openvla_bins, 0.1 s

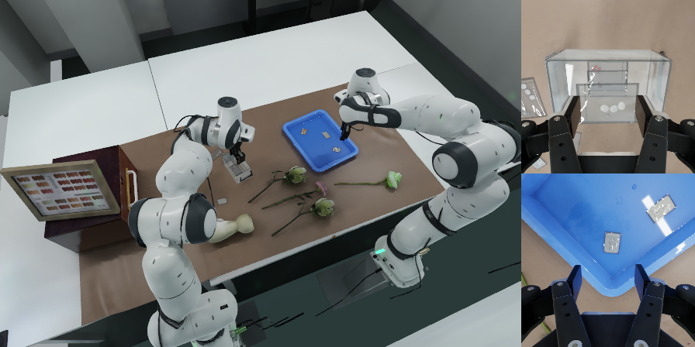R 379 -183 1290, 1 52 85, 21 -83 51, 58. L -112 -70 1260, 0 52 85, 55 71 -44, 57. Camera 1150, 0 -51 -86

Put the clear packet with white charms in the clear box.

128 128 128 128 128 128 168 128 129 129 128 128 128 134
